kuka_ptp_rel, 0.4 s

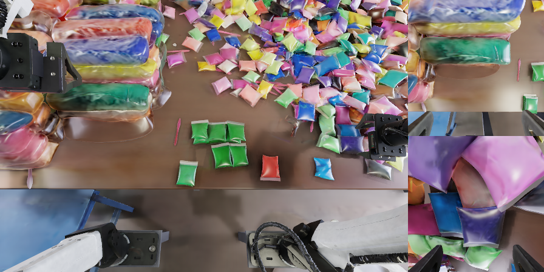R joints -46 104 71 -47 -10 50, 276 -455 54, 25 0 -97, -96 9 -25, 75. L joints 13 77 99 -85 5 12, 273 264 309, 47 2 -88, 0 -100 -2, 94. Camera 53 -1 552, 43 0 -90, 0 -100 0

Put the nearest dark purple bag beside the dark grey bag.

R: PTP_REL {A1 -0.15, A2 2.04, A3 -1.22, A4 2.99, A5 0.06, A6 0.35}
R: GRIP(76.3)
